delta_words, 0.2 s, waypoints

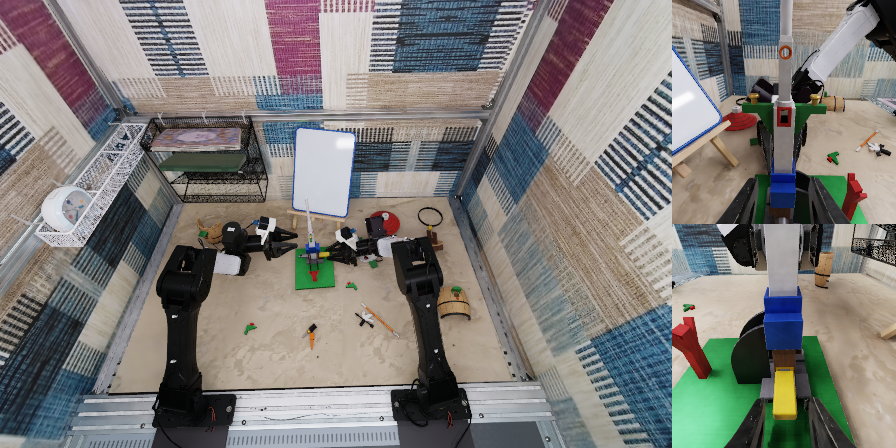R -29 867 560, -98 18 -8, -8 2 100, 28. L -144 775 552, 100 -3 6, 6 -1 -100, 37. Camera 902, -1 78 62, 100 1 0

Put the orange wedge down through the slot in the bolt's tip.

R right 30 up 20 near 20 tipnear 3 cw 7 tipright 4 close 5 L right 0 tipaway 0 open 1
